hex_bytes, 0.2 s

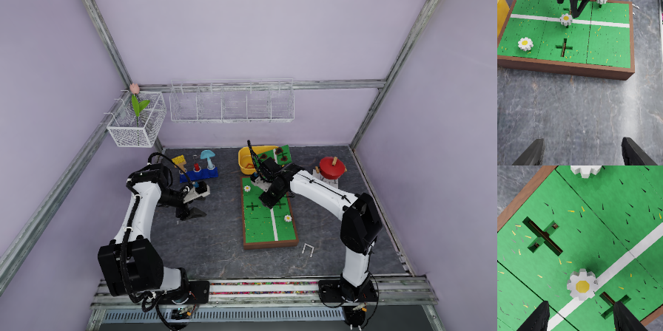R 79 764 440, -20 97 17, 66 0 75, 50. L -175 678 365, 69 71 13, 18 0 -98, 64. Camera 877, -1 77 64, 100 1 0

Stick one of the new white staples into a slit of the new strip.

6E07F67578167FE79C80E8008008008008008004C9
